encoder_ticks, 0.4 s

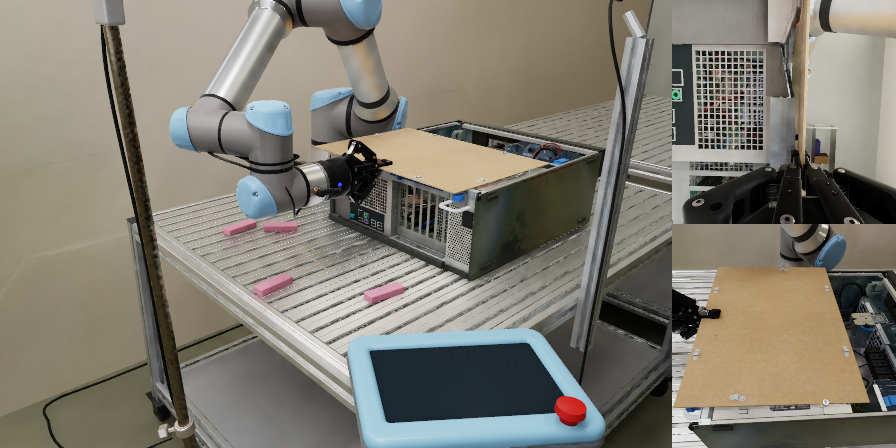R joints 28 -46 78 -33 -61 -90, 419 -223 177, 2 100 0, 0 0 100, 4. Camera 1218 -1045 525, -70 61 -39, 66 75 0
2369,1529,2940,1675,1356,1021,4

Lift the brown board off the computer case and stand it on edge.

2368,1522,2930,1692,1355,1021,0
